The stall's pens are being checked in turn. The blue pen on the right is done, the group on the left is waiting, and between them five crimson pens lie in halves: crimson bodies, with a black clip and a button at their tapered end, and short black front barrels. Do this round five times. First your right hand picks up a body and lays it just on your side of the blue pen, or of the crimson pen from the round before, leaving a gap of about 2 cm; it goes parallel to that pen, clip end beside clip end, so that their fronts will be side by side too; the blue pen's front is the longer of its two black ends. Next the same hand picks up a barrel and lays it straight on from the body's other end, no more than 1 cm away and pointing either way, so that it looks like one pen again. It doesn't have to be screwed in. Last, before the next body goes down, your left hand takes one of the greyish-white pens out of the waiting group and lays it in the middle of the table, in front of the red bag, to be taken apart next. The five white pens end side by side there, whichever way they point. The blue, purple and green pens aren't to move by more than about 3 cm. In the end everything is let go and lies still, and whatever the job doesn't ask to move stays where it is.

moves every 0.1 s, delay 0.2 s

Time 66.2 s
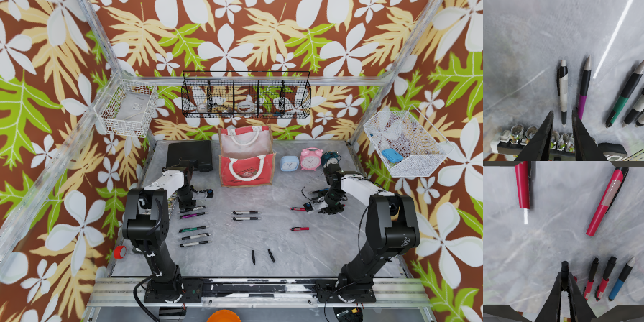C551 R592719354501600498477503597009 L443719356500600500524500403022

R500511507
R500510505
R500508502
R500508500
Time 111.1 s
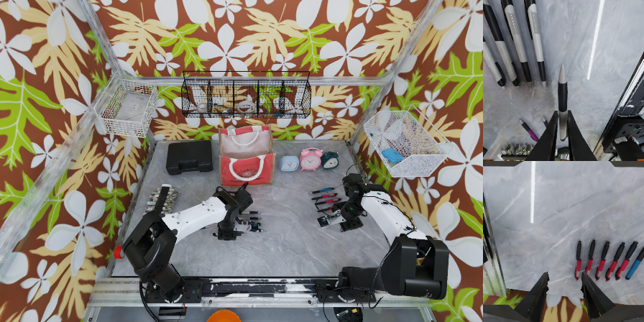C551 R598704332500600500476500597049 L494710324498600499500499400010

L534513505
L518515502
L512515503
L509511503
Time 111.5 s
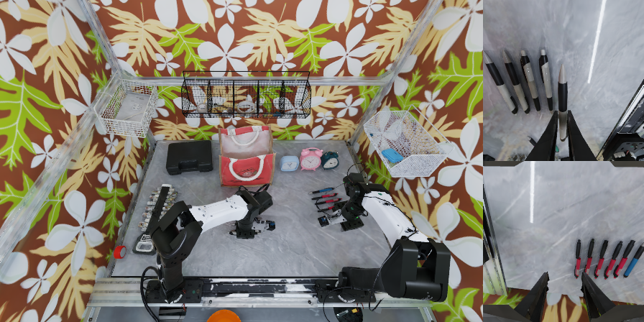C551 R598704332500600500476500597049 L505715325497600499501499400010

L507510501
L504508499
L503506498
L502505498
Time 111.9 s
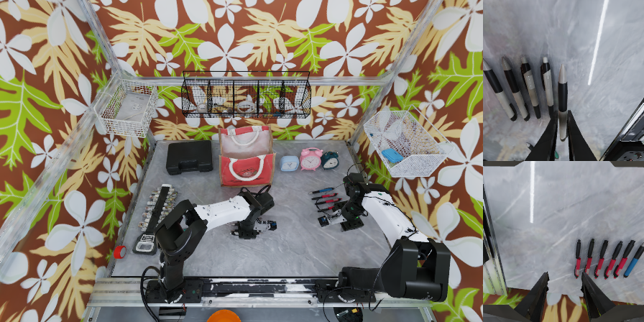C551 R598704332500600500476500597049 L506717326499600500502500400010

L502504498
L502504498
L502504498
L501503498
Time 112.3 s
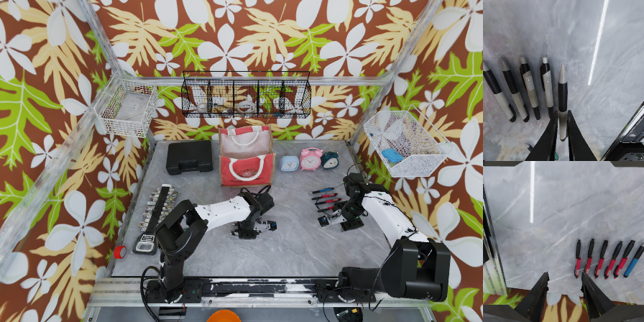C551 R598704332500600500476500597049 L506717326499600500502500400010

hold
hold
hold
hold
